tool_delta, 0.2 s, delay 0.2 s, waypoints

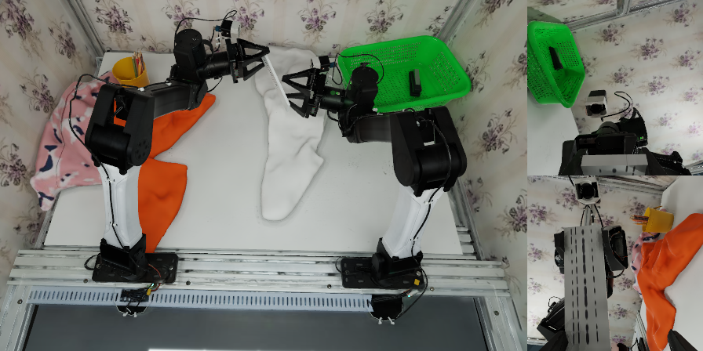R 67 626 565, -97 -1 25, 3 99 15, 76. L 8 584 635, 97 -5 22, 0 -97 -23, 37. Camera 839, 1 89 45, 100 -1 0

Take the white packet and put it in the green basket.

R502475504505501490501 L500500500501500501463
